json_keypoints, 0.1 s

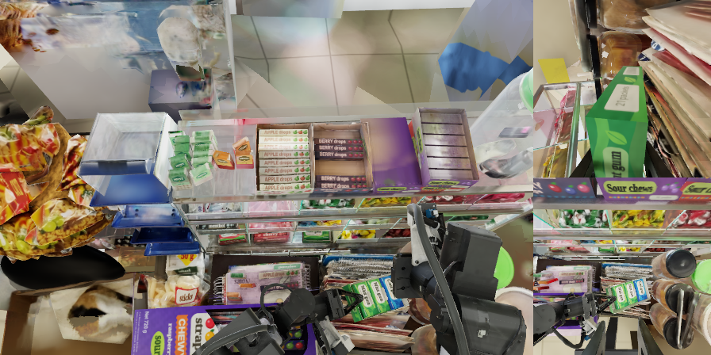R 276 -258 460, 50 0 -87, 0 -100 0, 26. L 243 -221 174, 18 -95 -26, -5 26 -96, 38. Camera 140 -11 1132, 41 -1 -91, -3 -100 -1
{"right": {"points": [216.6, -257.4, 564.2, 276.3, -234.4, 460.0, 276.4, -280.8, 460.2]}, "left": {"points": [221.5, -107.5, 205.1, 241.3, -213.9, 145.7, 244.1, -228.8, 201.5]}}

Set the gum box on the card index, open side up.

{"right": {"points": [216.7, -257.5, 563.9, 276.3, -234.2, 459.8, 276.5, -280.9, 460.0]}, "left": {"points": [222.2, -107.3, 206.5, 242.1, -213.3, 146.2, 245.0, -228.6, 202.3]}}
